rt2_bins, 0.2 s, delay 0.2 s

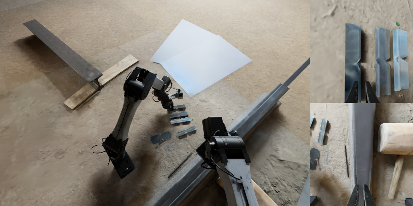R 292 24 273, 28 0 -96, 5 -100 2, 10. L 436 404 19, 31 -42 -85, -42 -87 28, 14. Camera 12 16 902, 34 46 -82, 81 -59 0

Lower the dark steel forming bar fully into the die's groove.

0 130 128 113 130 135 128 227 115 121 144 128 128 127 220
